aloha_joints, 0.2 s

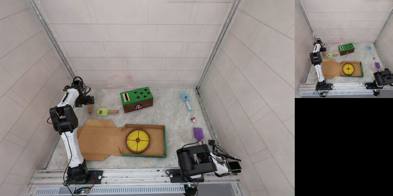R joints -87 66 19 -34 -53 -81, 140 -451 44, 79 -5 -61, 4 100 -3, 59. L joints 13 133 118 -61 -1 -3, 501 417 72, 24 7 -97, -25 97 1, 92. Camera -122 -58 893, 64 -2 -77, -2 -100 1
[0.225, 2.315, 2.064, -1.071, -0.017, -0.053, 0.99, -1.511, 1.143, 0.331, -0.593, -0.928, -1.410, 0.64]

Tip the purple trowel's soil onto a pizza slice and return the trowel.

[0.225, 2.315, 2.064, -1.071, -0.017, -0.053, 1.00, -1.508, 1.177, 0.306, -0.560, -0.974, -1.397, 0.65]
